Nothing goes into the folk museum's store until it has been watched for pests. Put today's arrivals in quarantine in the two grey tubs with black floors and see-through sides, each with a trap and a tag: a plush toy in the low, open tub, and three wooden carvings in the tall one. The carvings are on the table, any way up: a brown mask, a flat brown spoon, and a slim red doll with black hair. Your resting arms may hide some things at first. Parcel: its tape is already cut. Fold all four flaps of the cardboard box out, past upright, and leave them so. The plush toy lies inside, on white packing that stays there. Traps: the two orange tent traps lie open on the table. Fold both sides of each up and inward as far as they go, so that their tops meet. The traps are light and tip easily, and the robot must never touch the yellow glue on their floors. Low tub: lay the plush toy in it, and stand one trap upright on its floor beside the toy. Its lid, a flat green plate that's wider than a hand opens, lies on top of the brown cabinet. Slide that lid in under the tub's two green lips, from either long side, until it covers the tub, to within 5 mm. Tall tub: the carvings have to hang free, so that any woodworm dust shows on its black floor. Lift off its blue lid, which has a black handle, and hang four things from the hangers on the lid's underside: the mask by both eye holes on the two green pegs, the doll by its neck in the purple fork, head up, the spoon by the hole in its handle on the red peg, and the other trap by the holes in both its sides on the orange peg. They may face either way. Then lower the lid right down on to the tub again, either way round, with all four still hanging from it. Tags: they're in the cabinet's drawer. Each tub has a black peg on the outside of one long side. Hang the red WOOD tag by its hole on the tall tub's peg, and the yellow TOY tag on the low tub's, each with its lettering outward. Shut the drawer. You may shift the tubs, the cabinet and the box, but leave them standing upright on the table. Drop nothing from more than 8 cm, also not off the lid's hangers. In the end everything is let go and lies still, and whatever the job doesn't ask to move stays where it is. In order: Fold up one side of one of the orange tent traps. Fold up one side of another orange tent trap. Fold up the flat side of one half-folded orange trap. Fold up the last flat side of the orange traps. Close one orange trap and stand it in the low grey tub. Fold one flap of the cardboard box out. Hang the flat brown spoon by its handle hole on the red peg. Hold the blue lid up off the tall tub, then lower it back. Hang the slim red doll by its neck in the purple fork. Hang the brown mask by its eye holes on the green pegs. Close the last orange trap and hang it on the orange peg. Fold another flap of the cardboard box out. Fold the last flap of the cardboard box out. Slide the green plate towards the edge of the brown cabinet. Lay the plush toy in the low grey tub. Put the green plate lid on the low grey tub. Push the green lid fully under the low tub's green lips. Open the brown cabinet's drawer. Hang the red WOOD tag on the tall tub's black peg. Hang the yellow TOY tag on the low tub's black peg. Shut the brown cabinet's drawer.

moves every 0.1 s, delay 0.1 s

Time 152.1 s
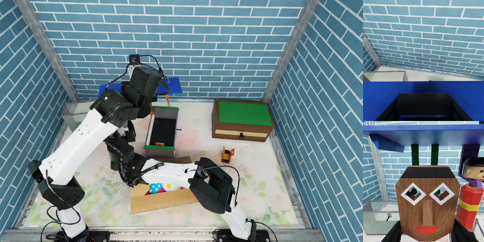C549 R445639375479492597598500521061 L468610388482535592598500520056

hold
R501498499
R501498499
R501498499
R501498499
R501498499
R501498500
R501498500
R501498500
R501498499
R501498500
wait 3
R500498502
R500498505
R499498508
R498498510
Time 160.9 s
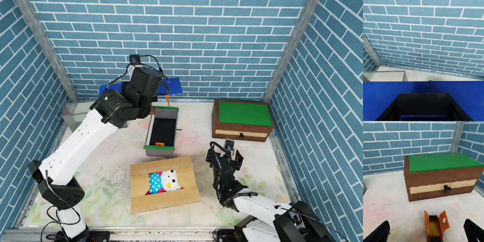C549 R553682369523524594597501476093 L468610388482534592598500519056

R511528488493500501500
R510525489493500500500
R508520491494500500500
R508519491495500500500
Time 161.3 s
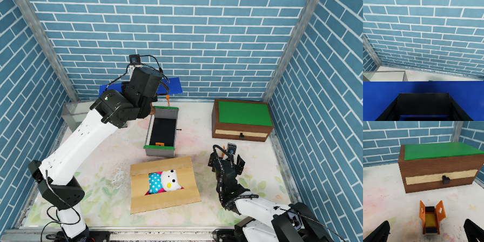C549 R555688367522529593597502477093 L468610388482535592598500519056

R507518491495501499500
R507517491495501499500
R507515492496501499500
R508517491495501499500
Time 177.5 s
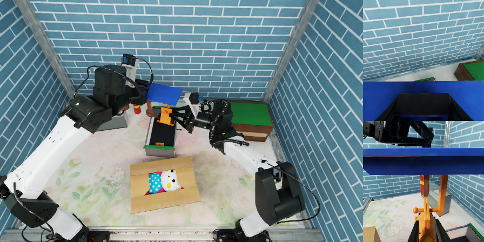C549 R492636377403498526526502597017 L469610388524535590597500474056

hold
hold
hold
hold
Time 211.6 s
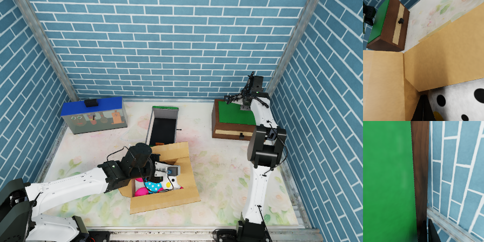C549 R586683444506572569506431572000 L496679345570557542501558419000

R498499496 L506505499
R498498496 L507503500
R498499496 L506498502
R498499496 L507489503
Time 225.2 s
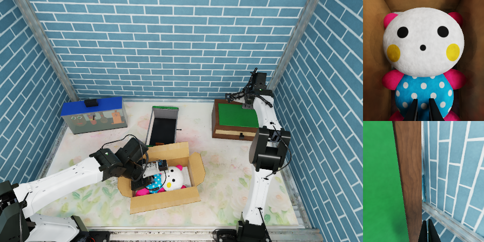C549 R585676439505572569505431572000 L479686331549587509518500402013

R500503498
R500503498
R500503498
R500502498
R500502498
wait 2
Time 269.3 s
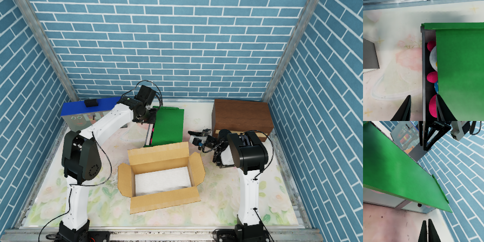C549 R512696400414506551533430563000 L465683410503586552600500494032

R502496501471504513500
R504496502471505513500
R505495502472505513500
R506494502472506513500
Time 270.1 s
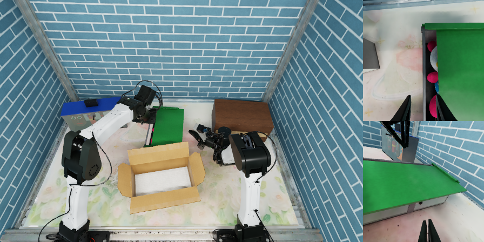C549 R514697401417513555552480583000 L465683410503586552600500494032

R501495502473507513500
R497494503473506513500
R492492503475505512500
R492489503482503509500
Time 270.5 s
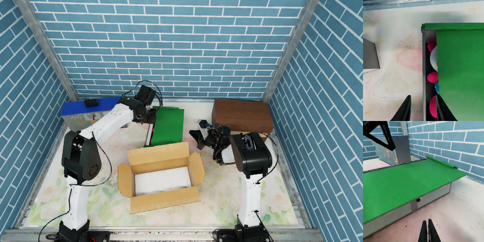C549 R513698402419518556558510581000 L465683410503585552600500494032

R492487503485502508500
R493487502487502507500
R492487503488502507500
R491486502489501507500
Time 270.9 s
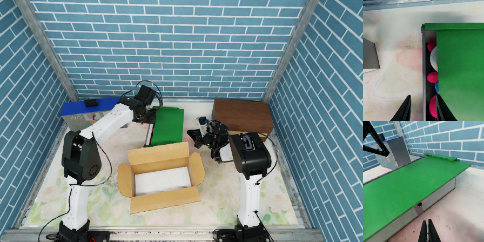C549 R511699403419521555558526577000 L465683410503585552600500494032

R494485502492501505500
R497486502496501503500
R499487501
R499485501
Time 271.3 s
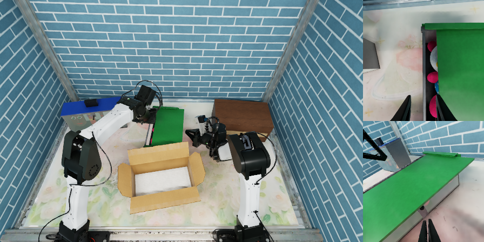C549 R509699403419522554558535574000 L465683410503585552600500494032

R499485500
R499484500
R499486501
R499491501
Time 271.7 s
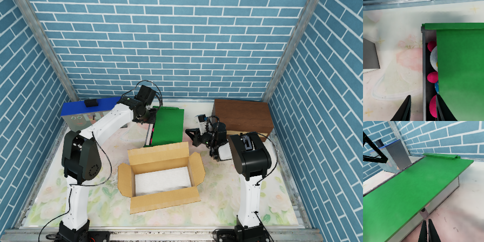C549 R509696403419521554558534574000 L465683410503585552600500494032

R499497500
hold
hold
hold
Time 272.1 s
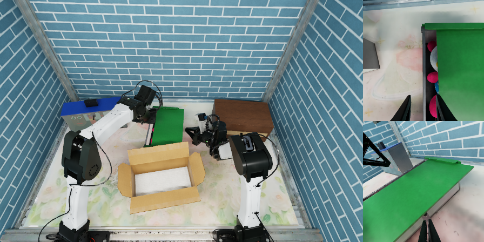C549 R509695403419521554558534574000 L465683410503585552600500494032

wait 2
R497502500
R494505500500499500500
R489505500
R487504501
R491504503
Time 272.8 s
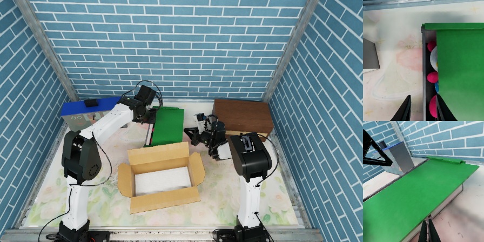C549 R507695403418521553557534575000 L465683410503585552600500494032

R492505504
R492507504
R490507503
R489509502
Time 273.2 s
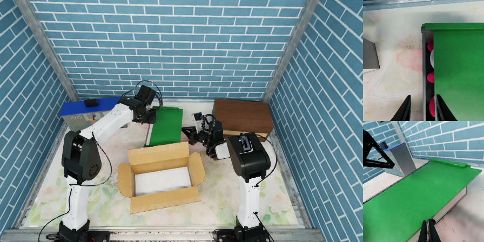C549 R504693403418520553557532575000 L465683410503585552600500494032

R490510502
R491511503
R493512503
R496513503497501500500
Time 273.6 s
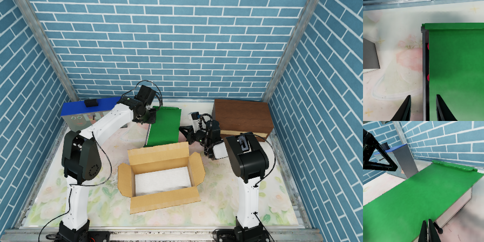C549 R501692403418520553557532576000 L465683410503585552600500494032

R499515502497501500500
R501516503497501500500
R500516502496501500500
R500516502496501500500
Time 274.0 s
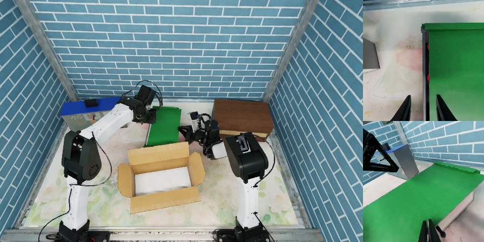C549 R500692403418519553557531576000 L465683410503585552600500494032

R501515501496501500500
R501515500496501500500
R501515498495500499500
R501515498495500499500
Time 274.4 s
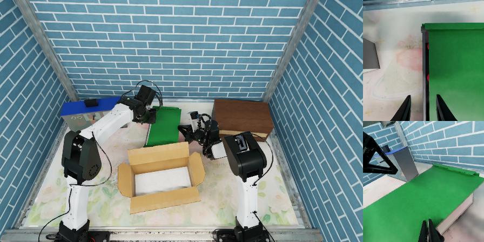C549 R500692405418517554556531577000 L465683410503585552600500494032

R502515497494500498500
R502515497494500498500
R502514497494500498500
R502514497494500498500
R500514497494500498500
R498514497494500498500
R497514497495500498500
R495514497495500498500
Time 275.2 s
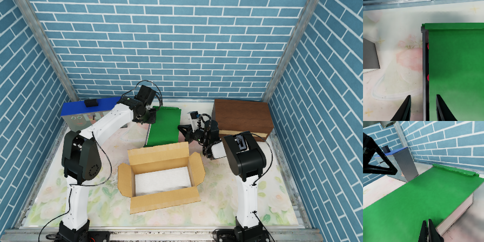C549 R500692405418517554556531577000 L465683410503585552600500494032

R496514497495500498500
R496514496494500498500
R497514495494500498500
R497514495494500498500
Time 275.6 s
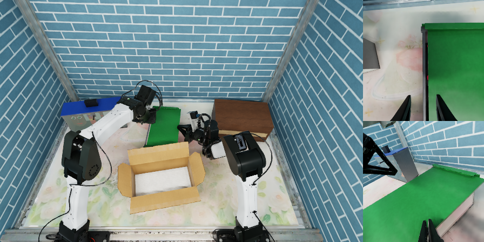C549 R499692405418516554556531577000 L465683410503585552600500494032

R497514495494500498500
R497514495494500498500
R497514495494500498500
R497514495495500498500
R499506497495500498500
R501498499495500498500
R507493499495500498500
R513488499495500498500
R514489498491505495500
R513489497487509493500
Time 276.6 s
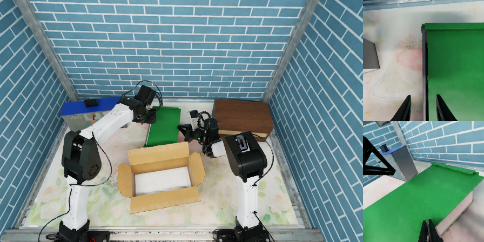C549 R501692405419522554558535573000 L465683410503586552600500494032

R510489498485512491500
R508487500486515490500
R505480503488515489500
R504473505489516490500
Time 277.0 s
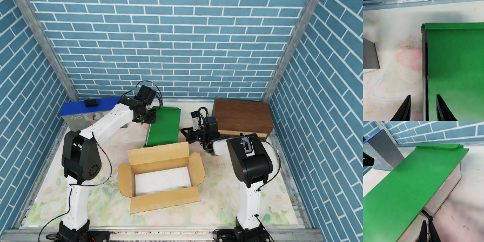C549 R504698404428542555570542558000 L465683410503586552600500494032

R506470507490517490500
R508471506489518490500
R508474505488518490500
R508475504488517490500
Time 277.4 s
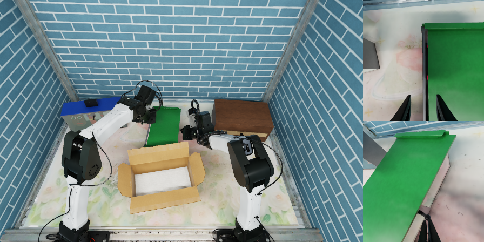C549 R504698405446563555584540536000 L465683410503586552600500494032

R505478503493513493500
R503483503497509496500
R501488502500506498500
R498488504503503500500
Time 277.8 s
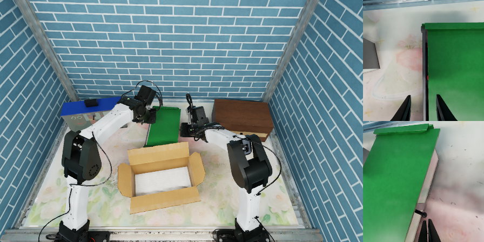C549 R506699403458574553591535523000 L465683410503586552600500494032

R493486508506501502500
R492483510507500503500
R492481511508500504500
R493478511508500504500
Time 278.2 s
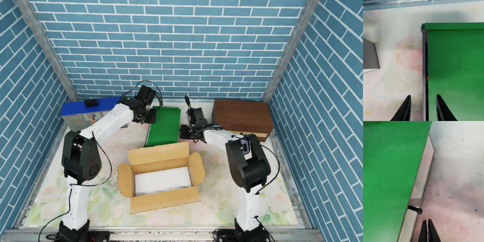C549 R506701403460576551592534521000 L465683410503586552600500494032

R493476512509500504500
R493475512509500504500
R492475511509499504500
R493476511509499504500
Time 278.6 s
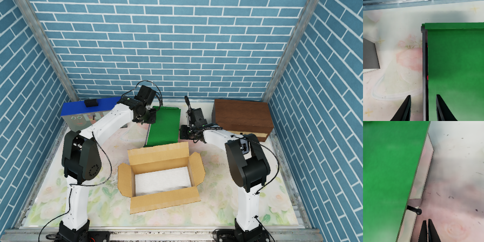C549 R506701403460576552592534520000 L465683410503586552600500494032

R494478510508499504500
R496480508506500503500
R497484505504500502500
R498487502503500501500
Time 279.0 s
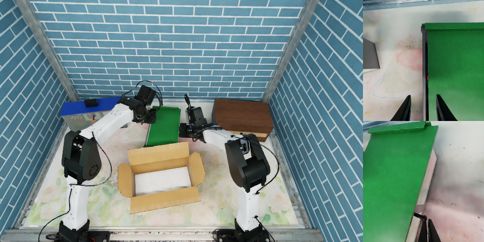C549 R505698406458572556591535522000 L465683410503586552600500494032

R499491500
R500496499
hold
R502503499
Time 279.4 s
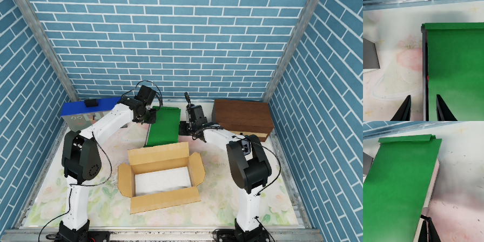C549 R504695406457570557590536523000 L465683410503586552600500494032

R501503499
R501503498
R502503499
R501503499
R501503498
R501503498
R501503498
R501503498
R501503498
R501503498
R501503498
R498503499
R496503499
R494502499
R492502500
R492502501
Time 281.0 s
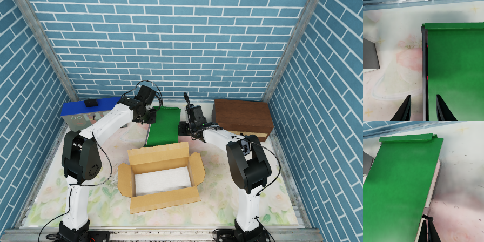C549 R503695405458570557591535523000 L465683410503586552600500494032

R492502502
R492502504
R491502504
R491502504
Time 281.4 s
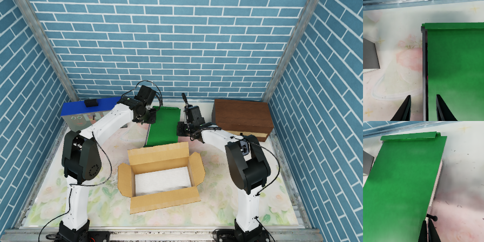C549 R501695405458570558591535523000 L465683410503586552600500494032

R493503504
R495504504
R496505504
R495505504
R495505504
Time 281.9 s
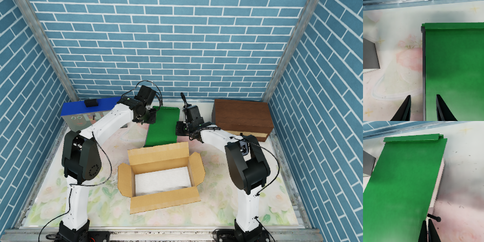C549 R501694405458570558591535523000 L465683410503586552600500494032

R496505503
R497506501
R499505499
R499503499
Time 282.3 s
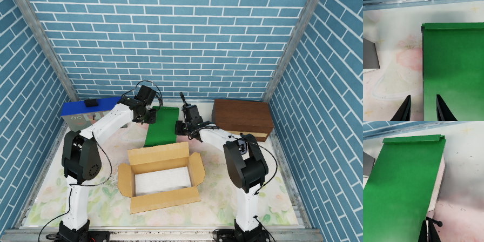C549 R500695406459571557591535523000 L465683410503586552600500494032

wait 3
R498500500
R496500500
R497500500
R497500500
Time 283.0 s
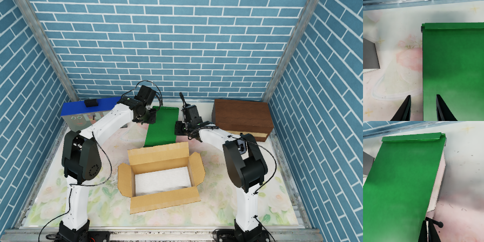C549 R499695406458571557591535523000 L465683410503586552600500494032

hold
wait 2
R512488499
R525475498
R537473493500498502500
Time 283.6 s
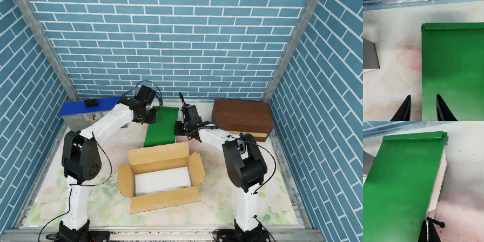C549 R499696405458572556591535523000 L465683410503586552600500494032

R546469489502497504500
R549471484503495505500
R535483482502494503500
R531492480502494501500
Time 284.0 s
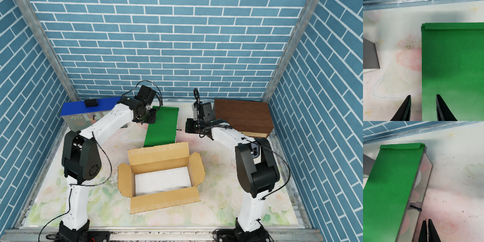C549 R513689404456570556589539522000 L465683410503586552600500494032

R533496478502496501500
R539495475502497501500
R534489484504498501500
R534489488507500499540
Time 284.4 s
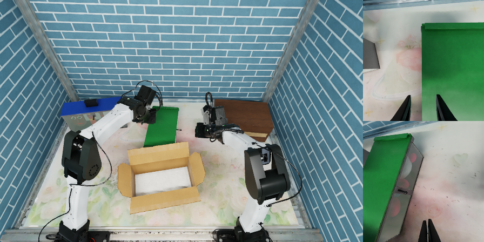C549 R525689399454570555589541522000 L465683410503586552600500494032

R536495488507501496540
R542501485507503494532
R536497491507503495508
R537495495509504494500
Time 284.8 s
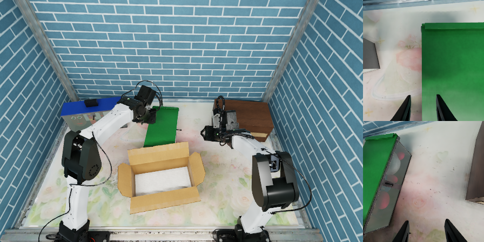C549 R536691395458570558591538519046 L465683410503586552600500494032

R539496496511504492500
R546500494511505490500
R540498496510505491500
R541495497510506489500
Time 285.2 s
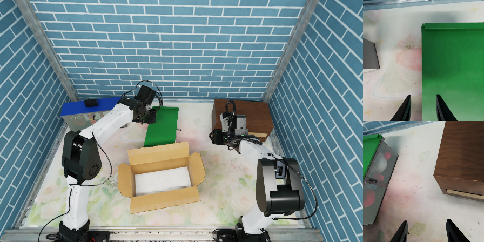C549 R547693393465570563593532516046 L465683410503586552600500494032

R543493495510507488500
R549494492510509486500
R541495493509508488500
R541495494508509487500
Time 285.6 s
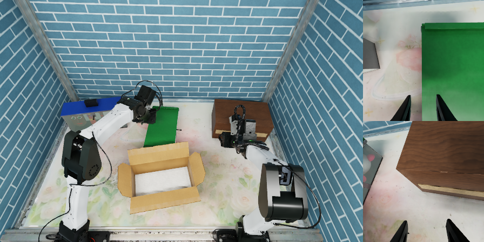C549 R557693391474568568596524512046 L465683410503586552600500494032

R542495494507511486500
R544494494506512485500
R535494495505510488500
R529498499505508490500
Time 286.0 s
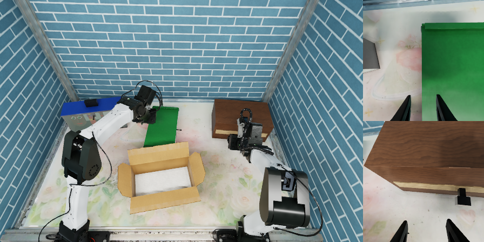C549 R567693390487568572599514504046 L465683410503586552600500494032

R525502501505507491500
R526505502505507491500
R525506502504506492500
R522508502503505493500
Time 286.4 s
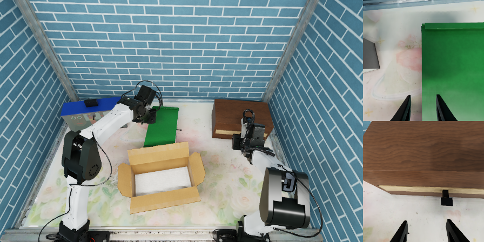C549 R572693391495566575600509499046 L465683410503586552600500494032

R520507501503505493500
R518506500503504494500
R518506500503504494500
R518506500503505494500
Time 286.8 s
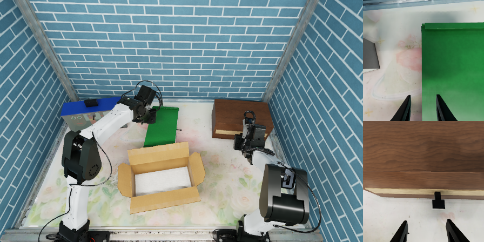C549 R576695392499565576600505497046 L465683410503586552600500494032

R516506499502504495500
R513504498502504495500
R512502497502503496500
R510502496501503496500
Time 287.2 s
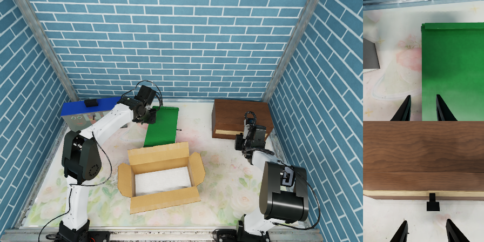C549 R578696393502564577600503495046 L465683410503586552600500494032

R509503496501502497500
R509503496501502497500
R509503496501502497500
R508502496501502497500
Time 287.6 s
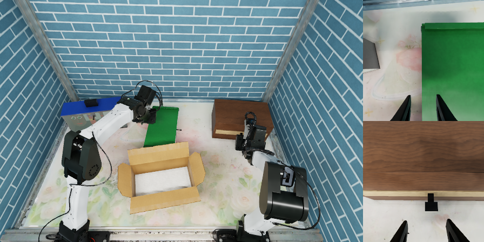C549 R579697392503564577600502494046 L465683410503586552600500494032

R505499499
R503497500
R501497501
R500498500
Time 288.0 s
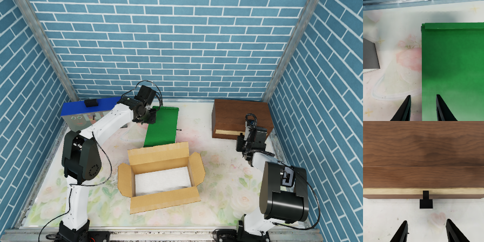C549 R580697392505563577600500493046 L465683410503586552600500494032

hold
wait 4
R500503506
R500507511
R499510515
